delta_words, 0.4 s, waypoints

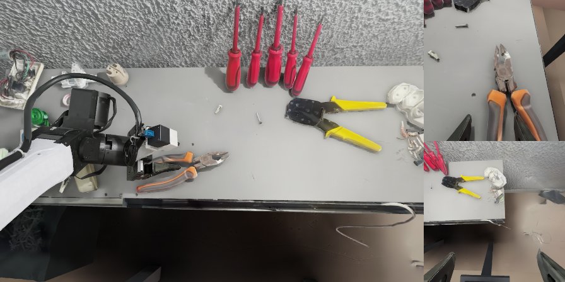R 385 303 -22, 1 87 49, 100 1 -4, 92. L -109 604 112, 82 58 1, 9 -11 -99, 46. Camera 629, -5 97 23, 100 5 0

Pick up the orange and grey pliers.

R right 0 L right 1 down 11 near 3 tipnear 1 close 1
